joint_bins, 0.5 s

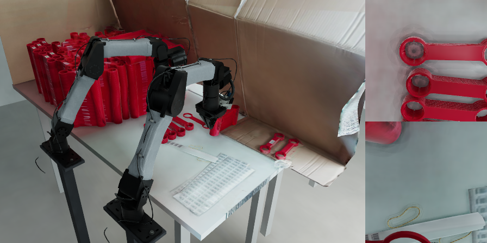R joints 10 125 114 -75 0 11, 434 -151 102, 7 2 -100, -2 -100 -2, 7. L joints -19 124 117 -73 -4 -19, 436 91 123, 18 1 -98, 1 -100 -1, 21. Camera -376 -828 783, 59 61 -53, 71 -70 0

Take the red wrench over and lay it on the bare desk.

101 146 148 128 124 87 0 139 138 125 139 129 140 59
